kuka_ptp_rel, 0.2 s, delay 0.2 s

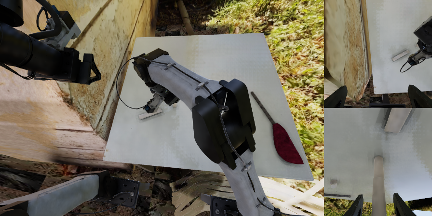R joints 44 137 122 -76 25 -91, 382 42 85, 29 -31 -90, 71 70 -1, 47. L joints 13 76 98 -85 5 12, 269 277 319, 46 2 -89, 0 -100 -2, 92. Camera 56 1 568, 47 15 -87, 16 -98 -8

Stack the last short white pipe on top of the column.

R: PTP_REL {A1 -0.16, A2 -3.26, A3 1.75, A4 -4.78, A5 -0.89, A6 3.59}
R: GRIP(48.0)
